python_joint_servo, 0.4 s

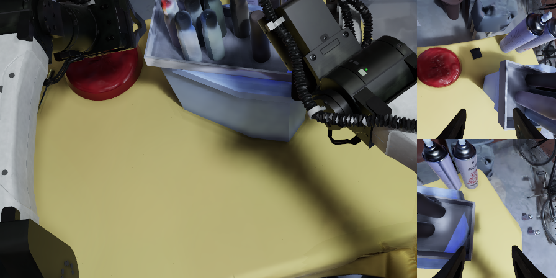R joints 24 84 78 -53 29 33, 358 -158 230, 62 -26 -74, -32 -94 6, 59. L joints -7 115 116 -59 20 -4, 486 110 224, 44 -40 -80, -24 -92 32, 58. Camera -7 0 860, 43 3 -90, -19 -97 -13
right.servo_j([0.424, 1.464, 1.356, -0.916, 0.513, 0.584])
right.gripper.move(0.059)
left.servo_j([-0.127, 2.007, 2.016, -1.031, 0.351, -0.063])
left.gripper.move(0.058)

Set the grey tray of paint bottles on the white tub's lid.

right.servo_j([0.391, 1.366, 1.348, -0.965, 0.483, 0.555])
right.gripper.move(0.094)
left.servo_j([-0.051, 1.985, 2.100, -1.142, 0.407, 0.031])
left.gripper.move(0.094)
